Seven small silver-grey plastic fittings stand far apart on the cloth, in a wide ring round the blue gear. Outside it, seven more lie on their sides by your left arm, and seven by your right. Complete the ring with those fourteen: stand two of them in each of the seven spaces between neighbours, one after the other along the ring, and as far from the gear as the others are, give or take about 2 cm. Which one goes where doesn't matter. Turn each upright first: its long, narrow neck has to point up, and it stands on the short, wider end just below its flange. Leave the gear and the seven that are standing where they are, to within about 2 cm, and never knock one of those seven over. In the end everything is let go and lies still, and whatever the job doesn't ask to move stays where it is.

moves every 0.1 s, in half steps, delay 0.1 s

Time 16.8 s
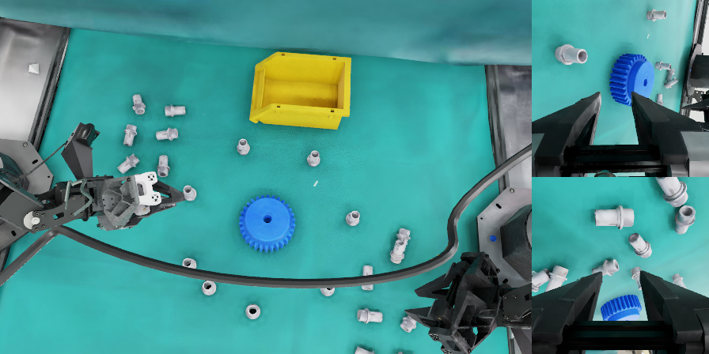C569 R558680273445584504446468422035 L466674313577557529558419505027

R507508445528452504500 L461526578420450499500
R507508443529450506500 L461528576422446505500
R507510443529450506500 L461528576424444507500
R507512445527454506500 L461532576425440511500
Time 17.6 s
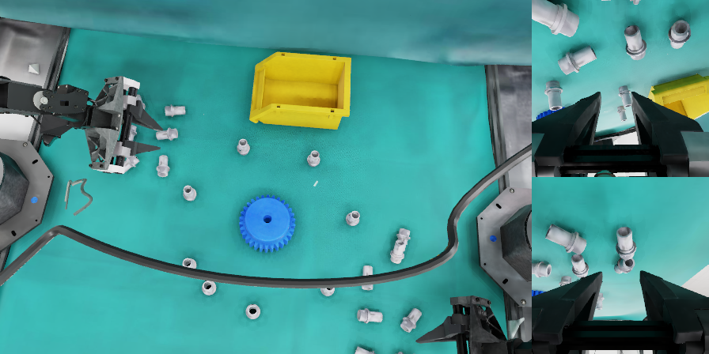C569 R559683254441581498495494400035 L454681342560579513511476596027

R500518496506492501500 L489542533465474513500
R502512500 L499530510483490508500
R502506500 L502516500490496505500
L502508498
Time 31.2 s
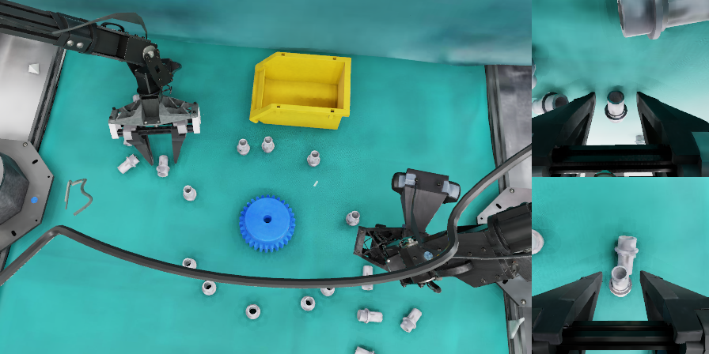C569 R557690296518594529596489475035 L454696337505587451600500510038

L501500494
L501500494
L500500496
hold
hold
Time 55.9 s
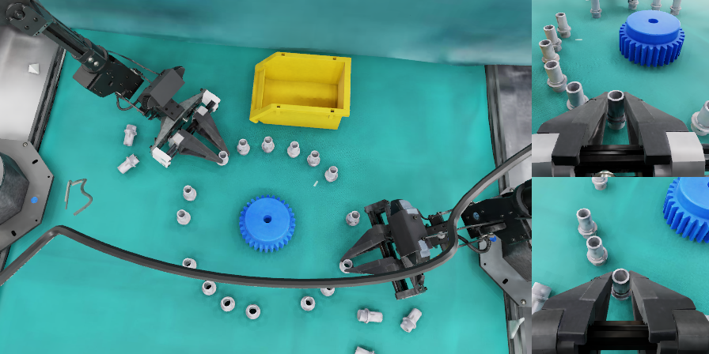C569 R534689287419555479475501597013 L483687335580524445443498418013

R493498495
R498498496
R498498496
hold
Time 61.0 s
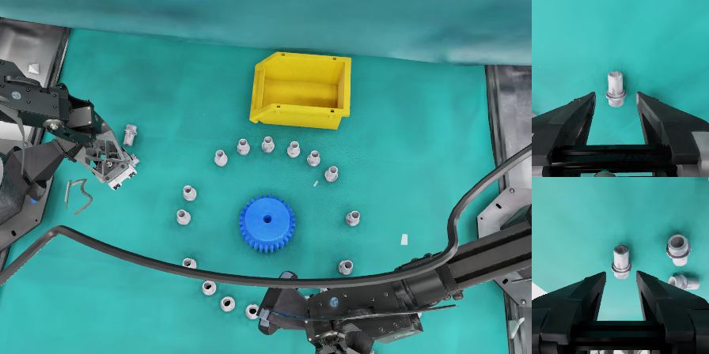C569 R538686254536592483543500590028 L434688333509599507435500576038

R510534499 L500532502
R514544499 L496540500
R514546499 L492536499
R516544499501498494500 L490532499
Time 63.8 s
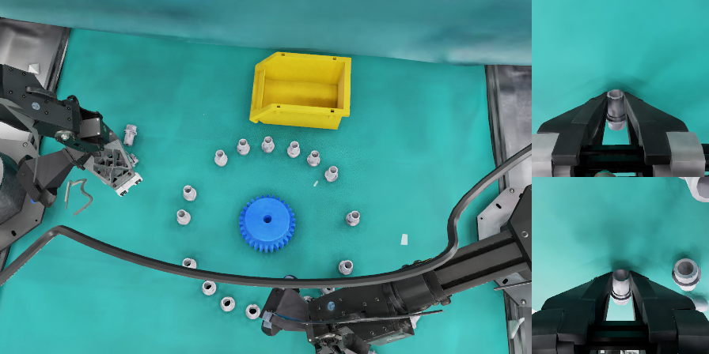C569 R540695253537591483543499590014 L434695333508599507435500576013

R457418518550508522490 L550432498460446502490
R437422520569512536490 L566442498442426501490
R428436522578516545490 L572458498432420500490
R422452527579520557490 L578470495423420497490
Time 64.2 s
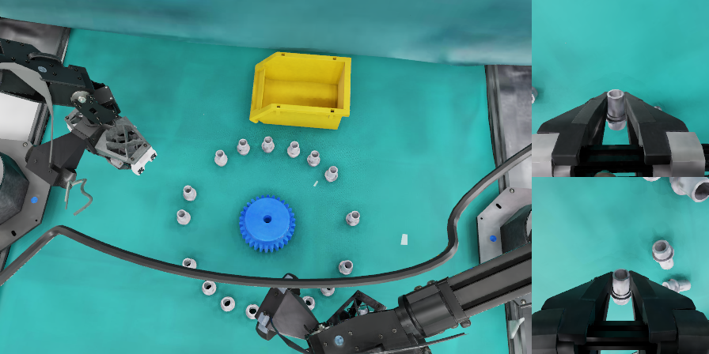C569 R534686257527596511552476582014 L440687331506599484413513548013

R422462531578522561490 L582472497419422495490
R424470531574520568490 L582474497417424493490
R422470531571520572490 L584474501415428489490
R422474529565516579490 L584476501415430487490
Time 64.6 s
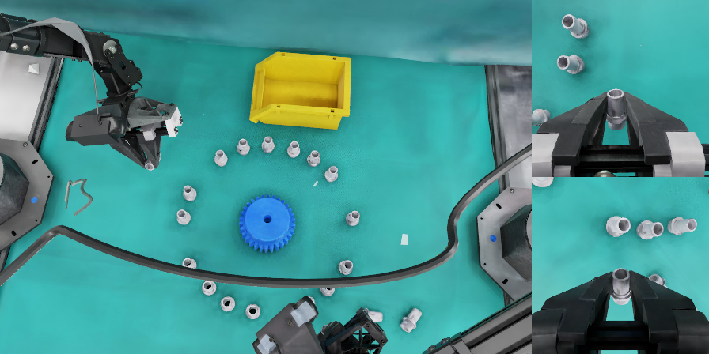C569 R523682262499585553574465557014 L452684328522580445403523493013

R422476531562512585490 L585474505414430485490
R424494531552504584490 L589480504414432485490
R431512532545498578490 L589488504414432483490
R452530526530494550490 L570510502439450487490
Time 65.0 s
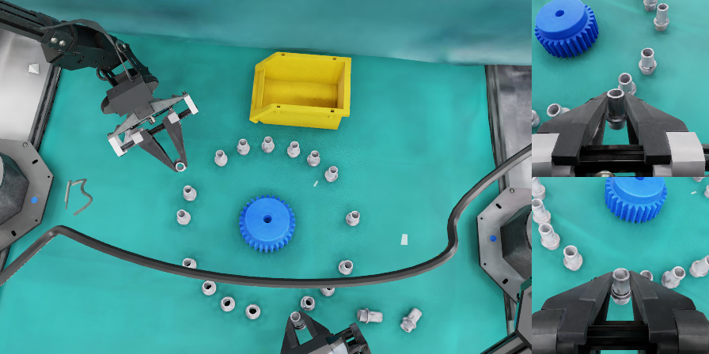C569 R510681267470554579591490541014 L467682327553543427417510445013

R472538521518494522490 L550528500463466489490
R483528514507496509490 L528526498483482493490
R489518513 L516516495493494495490
R491504511 L508502497
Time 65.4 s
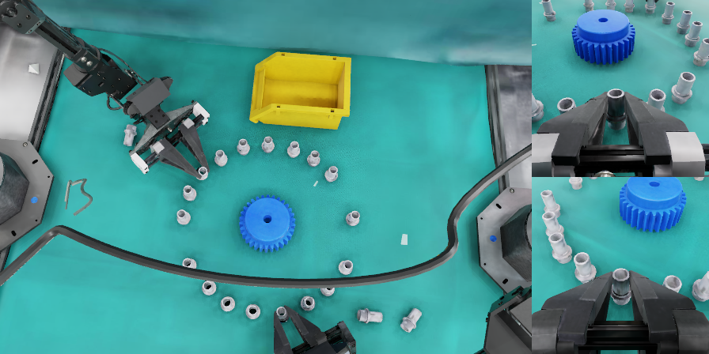C569 R506688269461541582590499543014 L474687327568525431429498429013

R493496509 L506494499
R495496510 L508488501501500494490
R495496510 L506488501501500494490
R495496510 L506490501
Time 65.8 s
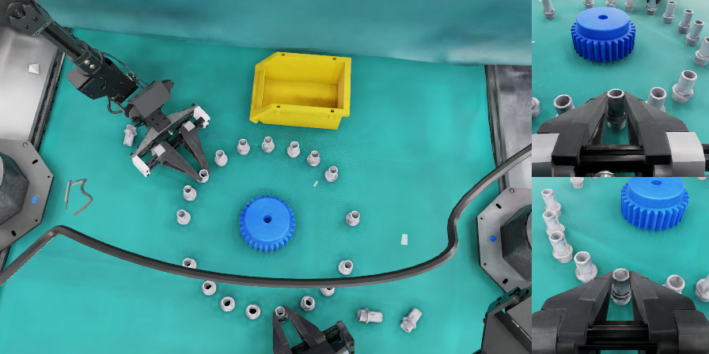C569 R506689270460541582590500544014 L474688326569524431430497429013

R497496508 L504492504
R498496504 L504494502
L502494502
L502494500
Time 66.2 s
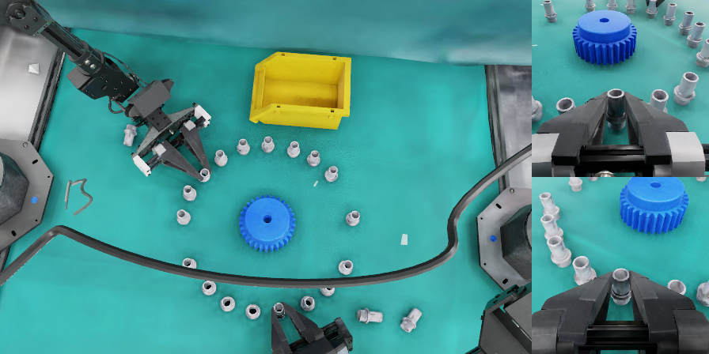C569 R505689271461540583590500543014 L475687326569523431430498429013

L502496500
hold
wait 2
R500500500500500500515 L500500500500500500516
R500500500500500500515 L500500500500500500516
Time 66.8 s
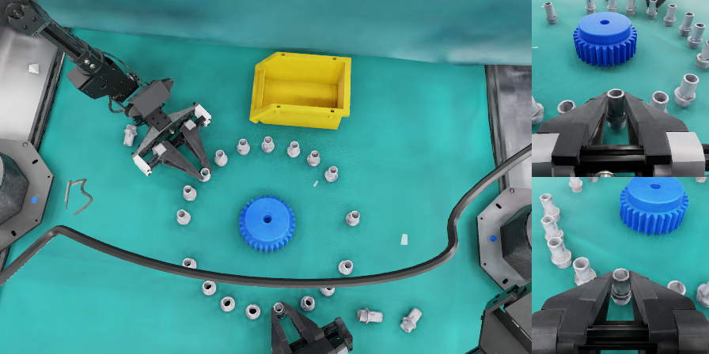C569 R505688271461540583590500543015 L475687326569523431430499429014

R500500500500500500512 L500500502500500500512
hold
hold
hold
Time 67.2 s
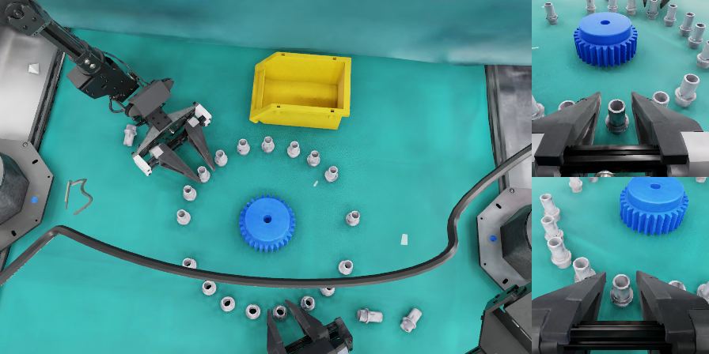C569 R505688271461540583590500543028 L475687326569523432430499429027

hold
R502482496 L494482505
R505464492 L491464509
R533440483478506496500 L465454517520520516500
R560420479453512494500 L438456528537536533500
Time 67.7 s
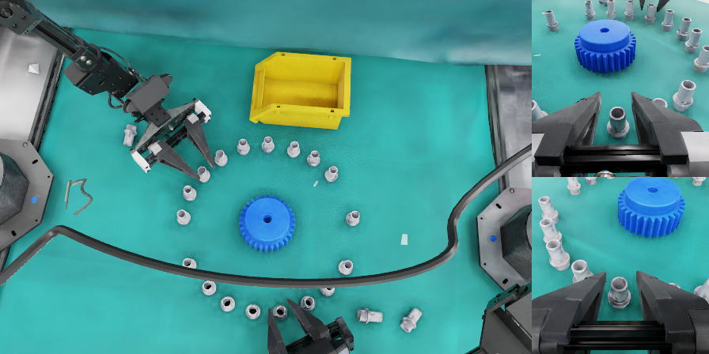C569 R506686271462541583591499542028 L474683326567525430427500431027

R588438478425520495500 L429476536562546545500
R603470485409528494500 L427496537578548547500
R612496492405538496500 L431508536588546544500
R610504500403548499500 L435512532592546542500
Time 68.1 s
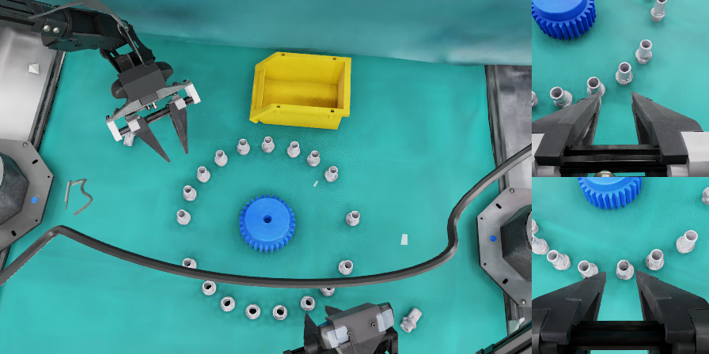C569 R522678268474574562596511527028 L461679331536565433412499452027

R611510502406558502510 L437512536598544538510
R608512498410564504510 L437512540599544531510
R606516497416570505506 L437512540598546521506
R604516495418574507500 L435516538598548515500
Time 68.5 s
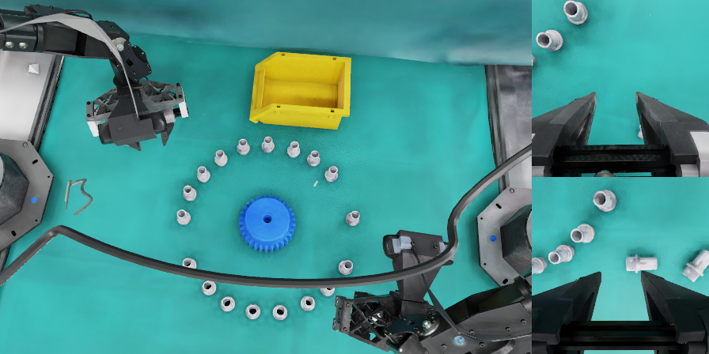C569 R542679269488597519597515484037 L449681337504597477403499477037

R600522495427576511500 L435518540593552506500
R594526496433578512500 L437522540588558498500
R566534496453556508500 L457530532562546497500
R538540497472536504500 L474538522536532497500
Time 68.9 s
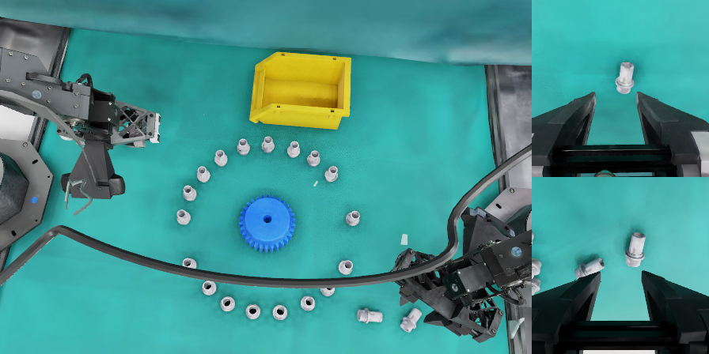C569 R559682270482597483579505439038 L438683344503595531400501506037

R514530497486518501500 L487530513516516501500
R504516498494508501500 L494520505504508502500
R500508498 L496514500
R500508500 L496514500
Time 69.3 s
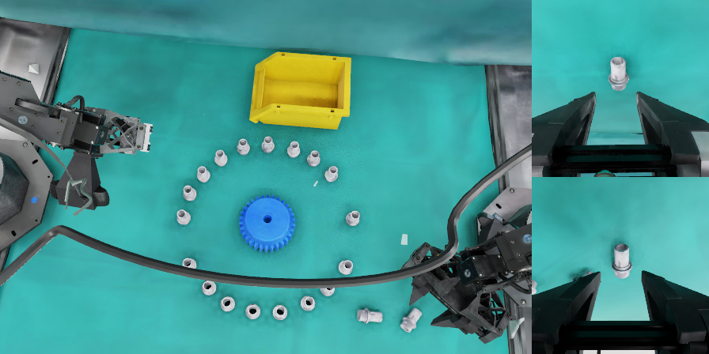C569 R562686270477595477572501431038 L436686346508591541401502515037

R500508500 L496514500
R500508500 L496514498
R500506500 L496510498
R500504500 L498506500
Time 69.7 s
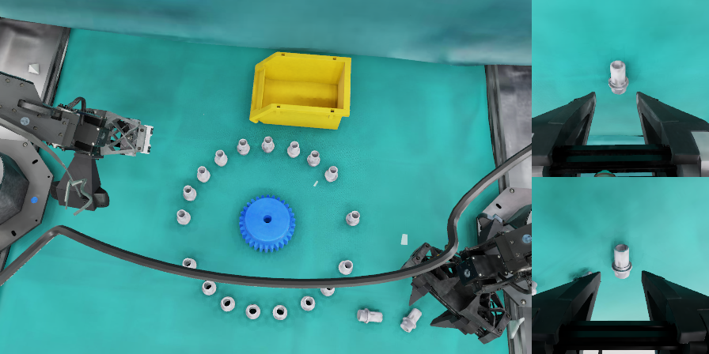C569 R562686270477594477572500430038 L436687346508591541401502516037

hold
hold
hold
hold
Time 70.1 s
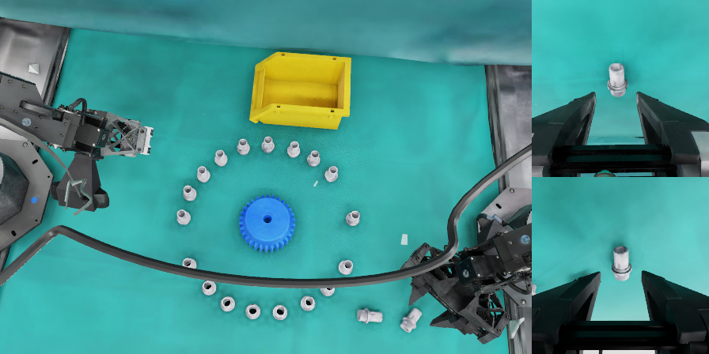C569 R562686270478595477572500430038 L436687346507591540401501516037

R500510498 L496510504
R498522496 L495520507
R500534496 L495530508
R502538496 L495538507
R500532496 L498534504
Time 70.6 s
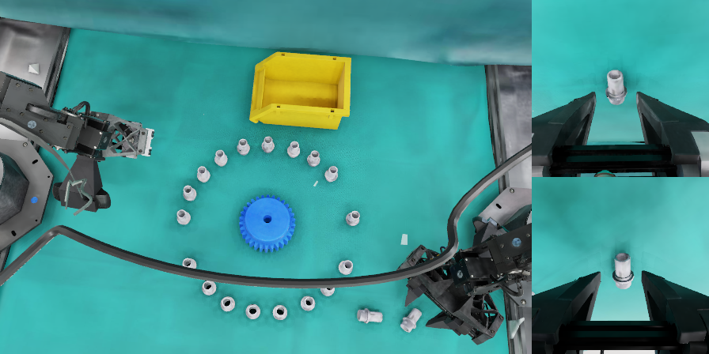C569 R562690269477595477571500430038 L436691347508591541401501517037

R502528498502498498500 L498528502
R502518498 L500518500
R504514498 L500512500
R504508498 L498506500
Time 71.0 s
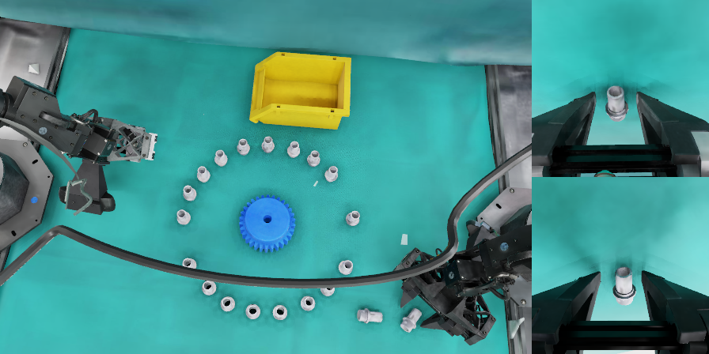C569 R561695270478595478571500429038 L436696347508591540401501517037

R504504498
R504502498
R504500498
R504500498
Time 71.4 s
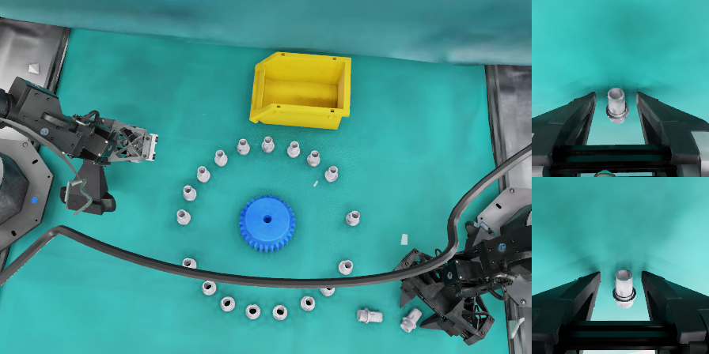C569 R561695269478595478571500430038 L436696347508591540401501517037

R504500498
R504500498
R504500498
hold
hold
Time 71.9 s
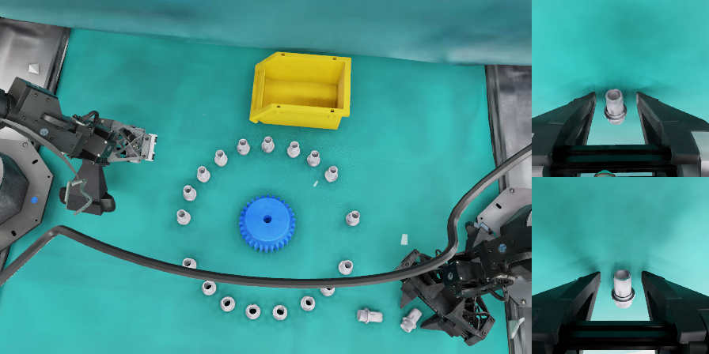C569 R561695269478595478571500430038 L436696347507591540401501517037

hold
hold
R500500502500500500469 L502500500500500500469
R500500500500500500469 L502500500500500500469
R500500502500500500482 L502500500500500500482
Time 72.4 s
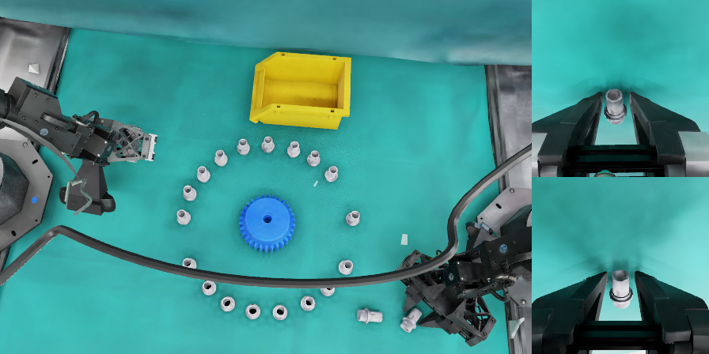C569 R562695269478595477572500430025 L436696347507591540401501517025

R498500502500500500494 L502500500500500500494
R498500502500500500494 L502500500500500500494
R498500500500500500495 L500500500500500500494
R498482500 L500484500
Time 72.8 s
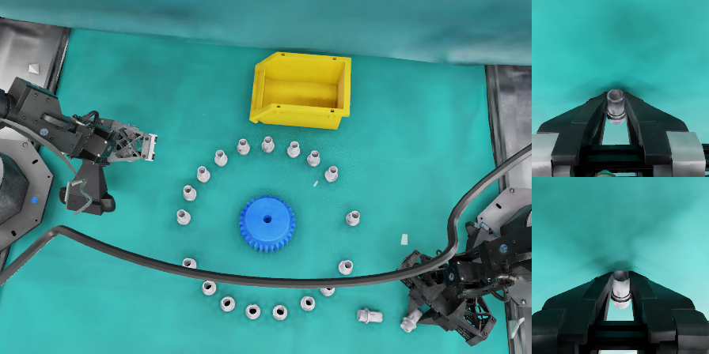C569 R562695269478595477572500431013 L436696347507591540401501517013

R498464500498502502490 L502470500
R471438509504482526490 L513448487488482477490
R441420517508462549490 L524436472476466454490
R420430525522448566490 L533444461462452437490
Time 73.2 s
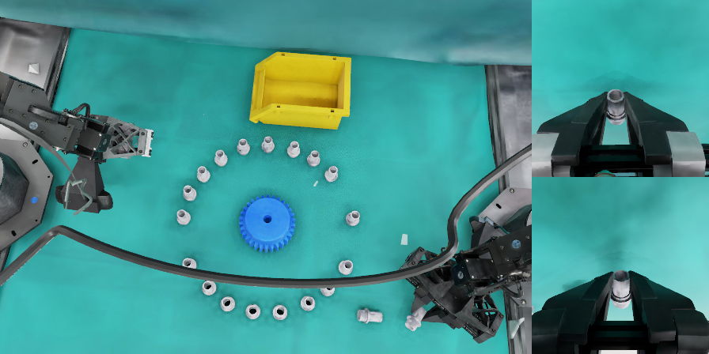C569 R562691270477595477574502433013 L435692346508592539401503513013

R410446530531442574490 L530460453454446432490
R417462533545440572490 L533470447450442430490
R425470539552446568490 L535472445448440430490
R435472540562448563490 L539474440444440433490
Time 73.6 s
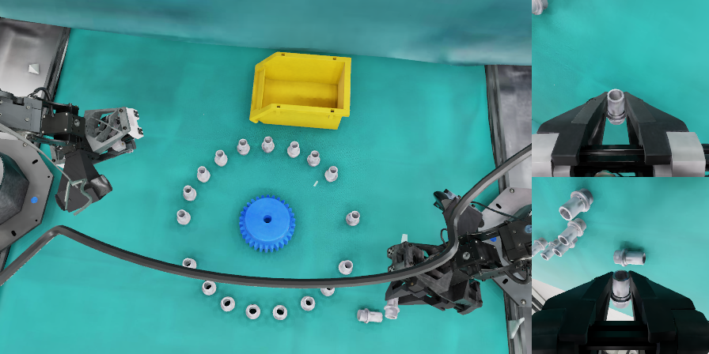C569 R547680275444581481582551475013 L442684336540590520415544472013

R443474539570448560490 L541474438440442435490
R456474544577454553490 L542474432436446439490
R468474545583458551490 L544474430435446444490
R480476546586464545490 L546476426435450450490
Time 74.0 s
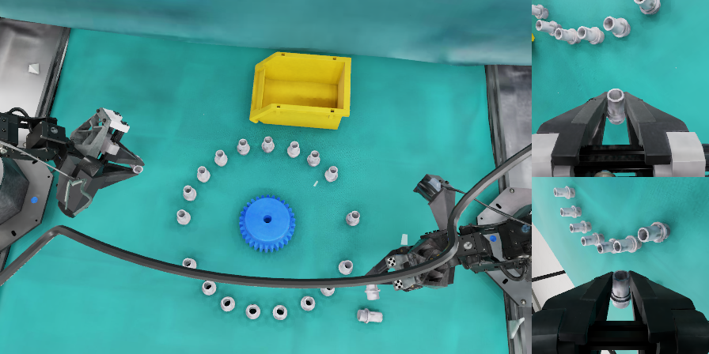C569 R539676282423563491558575531013 L449679325567574508452551428013

R486478547590466540490 L547476424436452453490
R494482547593470534490 L546482426442454461490
R500484546597474530490 L546486428449456464490
R502496544596478524490 L546496434457456466490
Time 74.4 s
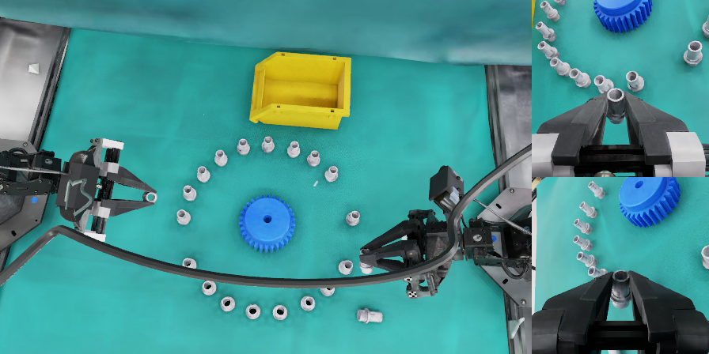C569 R538674290411546505531551580013 L457676310583556504488523403013

R504508542594482518490 L552498435465456465490
R499532532569488510490 L548520452477466472490
R492548521543494506490 L541540466488476477490
R489556511520496504490 L531548487495486484490
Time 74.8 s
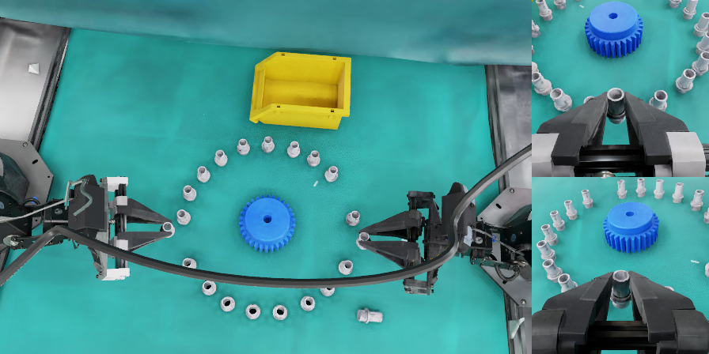C569 R538677296407534515519509598013 L464678300589545512512503401013

R485552507508498505490 L523546492499494490490
R484534505 L516532495
R486522503 L512518495
R490506503 L508504495
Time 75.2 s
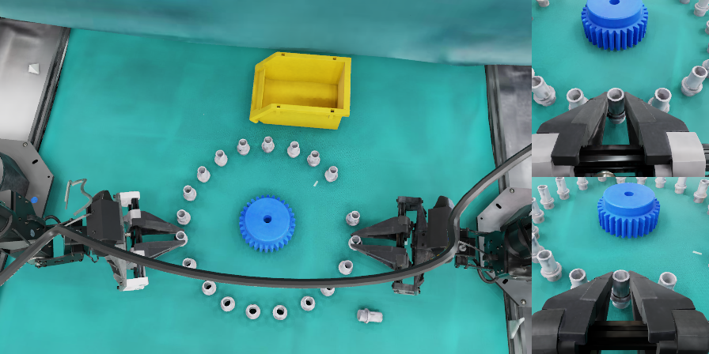C569 R537687298407533515516499599013 L468687299590541517519499402013

R494498501 L506496497
R496494502 L506492499
R496494500 L506492499
R494492501 L504492500
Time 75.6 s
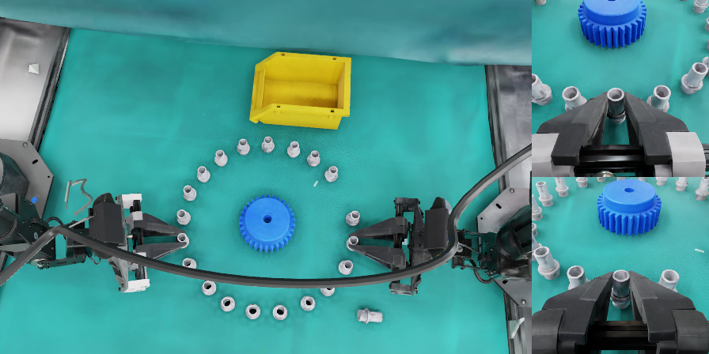C569 R536689298407532515516499599013 L468688299590541517519500402013

R494492501 L504492500
R496494500 L502494502
R496494502 L502496500
R498496500
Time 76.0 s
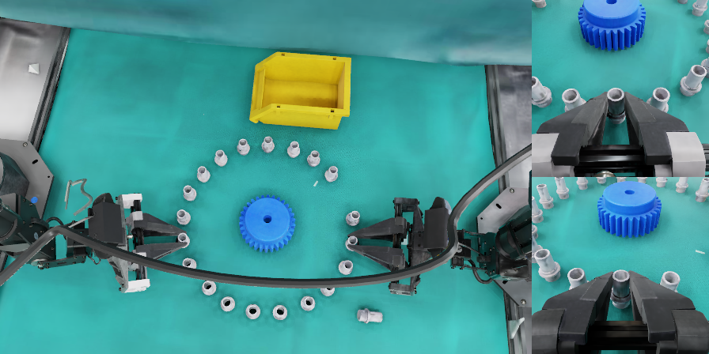C569 R536688298406531515516500599013 L468688299590540517518500402013

R498496502
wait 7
R500500500500502500516 L500500500498502500515
R502500500500502500516 L500500500498502500516
R502502498500500500512 L500500502500500500512
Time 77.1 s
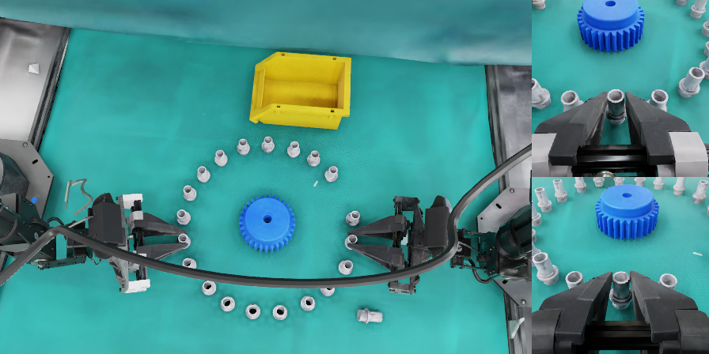C569 R536688298406531516517500598021 L469687298591539516518499402021

R502502496
hold
hold
hold
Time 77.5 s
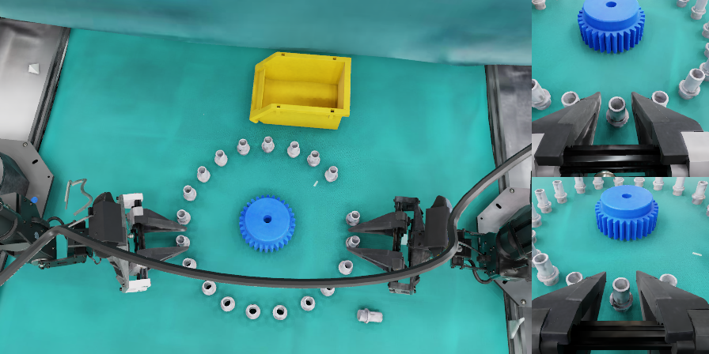C569 R536688298406530516517501598027 L469687298591539516518499402027

R504488500 L498498500
R508474499 L496494500
R507452489508490495500 L494488501
R508444481517482488500 L492486499
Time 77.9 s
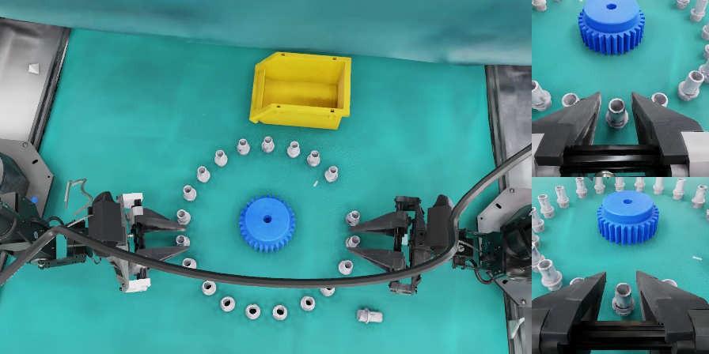C569 R535686298406530516517501598027 L469687298591539516519498402027

R495458464538462481500 L490478499
R484476451556446473500 L488472499502502500500
R477490450570436472500 L484462499504500498500
R474492450574432475500 L482458502506500495500
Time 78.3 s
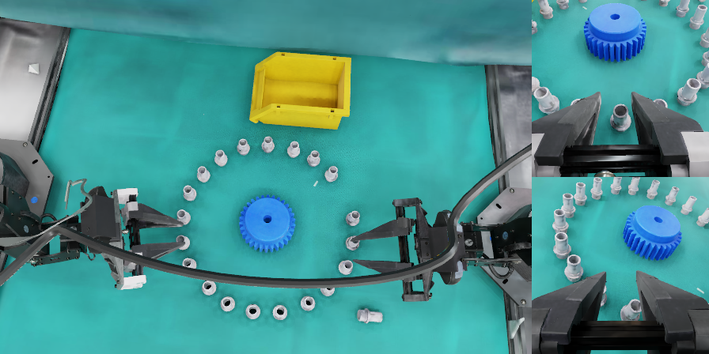C569 R535679290408540501489473596027 L468682299591538518519499402027

R480494454576430479500 L480454502507500493500
R486496455577428481500 L480454504507498491500
R495496462579428483511 L481452508507496491500
R499494468579428487511 L481452508505496490500
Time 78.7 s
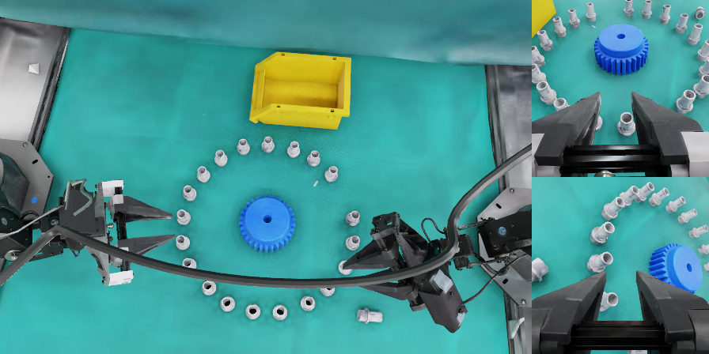C569 R533679282417554486451442565027 L465674300592534520521501402027

R505494469577428489506 L481450510505494490500
R511494467577426489500 L481450510505494490500
R517494468578424491500 L481450510505492488500
R522492472578424491500 L481452512505492488500
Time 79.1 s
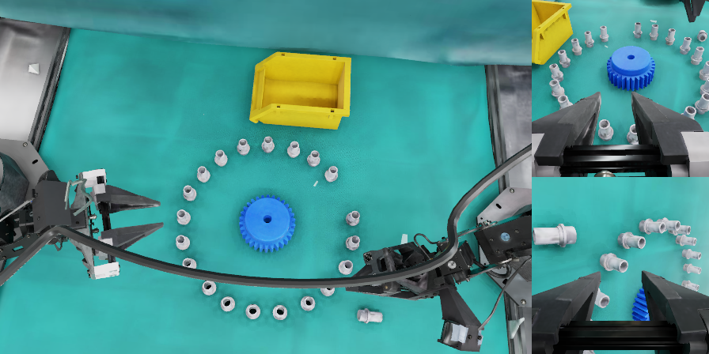C569 R536680277432571482428431493038 L462663303593525525525502403027

R524494476576424493500 L481454510503492490500
R526494478576424493500 L481456512503492490500
R528496477576422493500 L485464507501492492500
R528496477576422493500 L488470505501494494500
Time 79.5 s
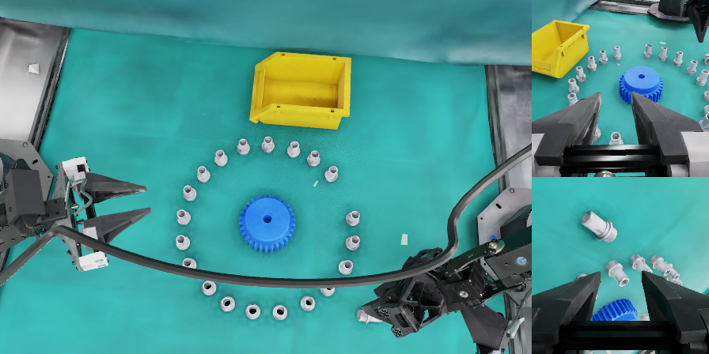C569 R542680273445583488444453431038 L459654306593518531532500405027

R524508480574424495500 L492478501502496496500
R522522482574424495500 L494482499502496496500
R509534489550450498500 L496486496
R495538494526476498500 L499488494502500498500
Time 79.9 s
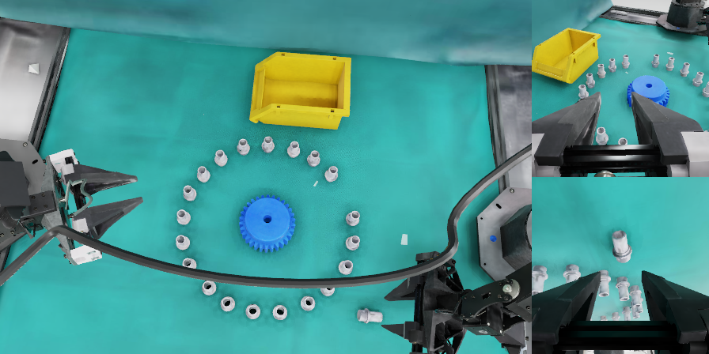C569 R548682269450587500480488403038 L457651308592515535535499406027

R490524503510494499500 L501492492
R492510503506496499500 L503496490
R494502505 L503498488
R494502505 L505498488
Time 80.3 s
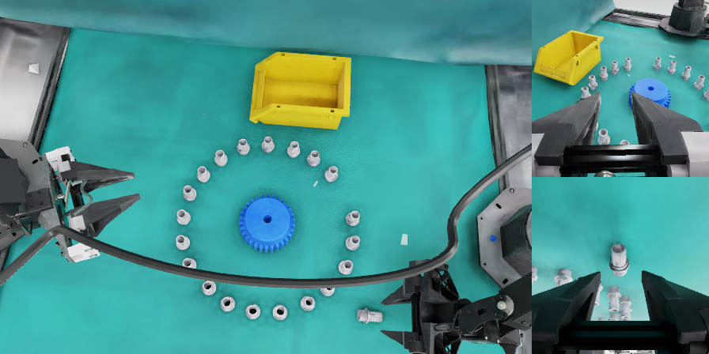C569 R548686268451587503491498400038 L456649308592514536537498407027

R494502505 L505500488
R494500505 L505500488
R494500505 L505500490
R494498503 L503500494
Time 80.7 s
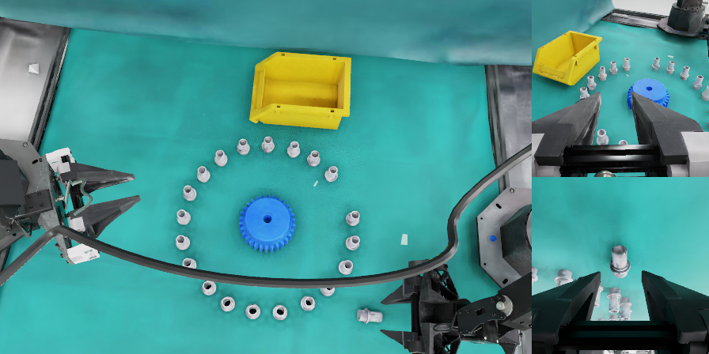C569 R548687268451587503491499400038 L456649308592514536536498407027

R496498500 L502500496
hold
hold
hold
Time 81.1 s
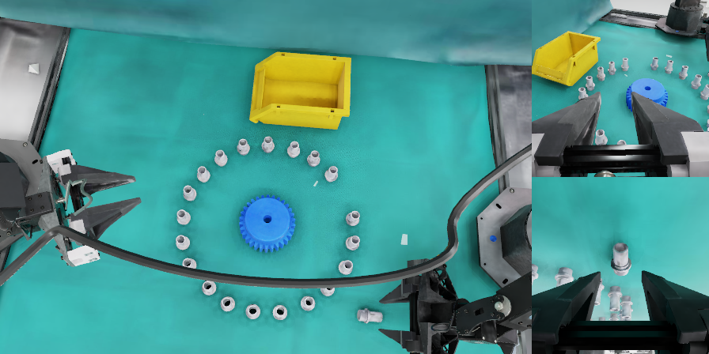C569 R547687269451587504491499400038 L456649307593514535535499407027

hold
R496510502
R492520505
R492530505
R495536507
R500534502
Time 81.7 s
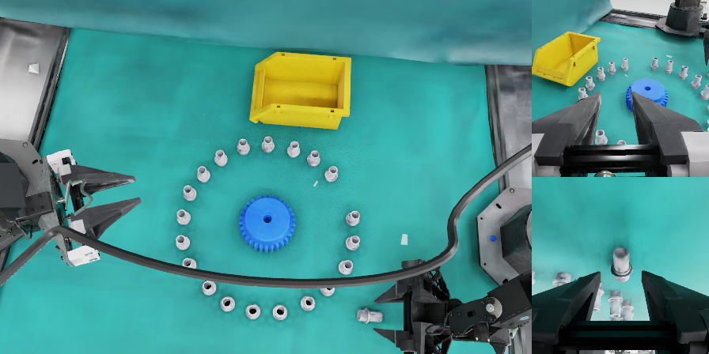C569 R545690269451587504490499400038 L456649307593514535535499407027

R504530504
R508524503
R508518503
R508512505
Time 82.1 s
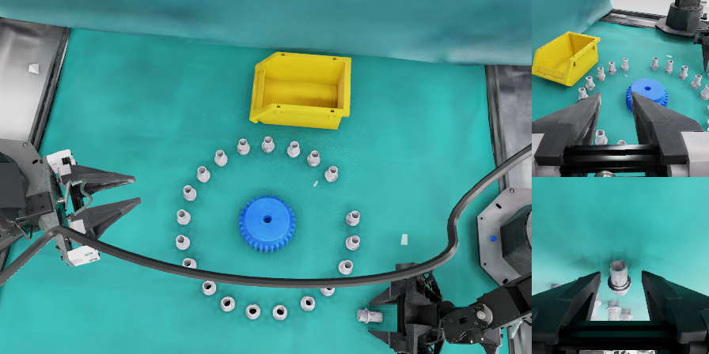C569 R544694268450587504491499400038 L456649307593514535535499407027

R510508505
R510506505
R510506505
R510506505
